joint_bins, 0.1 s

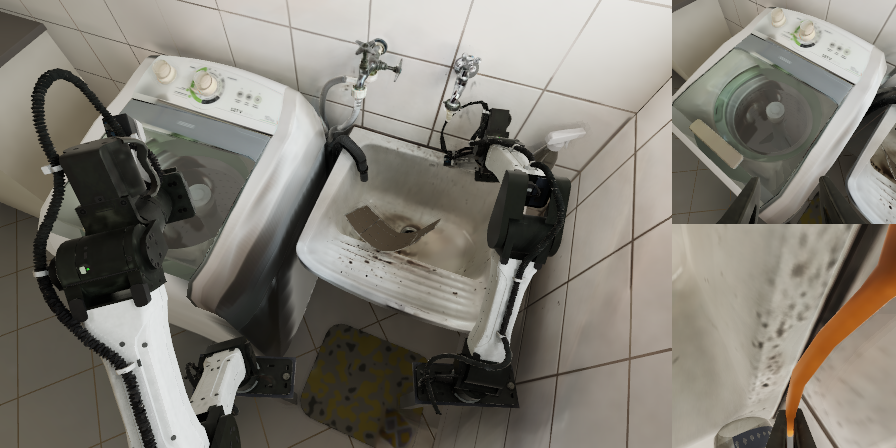R joints -8 133 100 -25 20 -94, 546 -364 329, 44 -41 -80, 86 -6 51, 5. L joints 17 56 90 -70 -2 -1, 228 309 675, 75 28 -59, 34 -94 -2, 39. Camera -82 22 1140, 47 3 -88, 4 -100 -1

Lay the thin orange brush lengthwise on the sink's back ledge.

128 130 130 128 128 128 0 128 128 128 127 128 126 110
